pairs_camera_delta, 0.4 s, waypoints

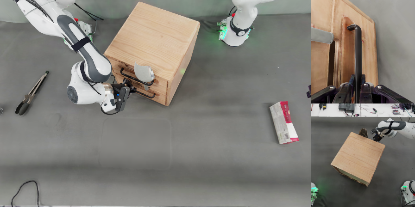R -119 -72 998, 58 -11 81, -32 88 35, 14. Camera 1043, -3 -34 -94

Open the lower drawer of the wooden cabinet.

position x=-28 y=+57 z=-20 rotation rx=-0.3 ry=-0.1 rz=+0.1 grip=-14
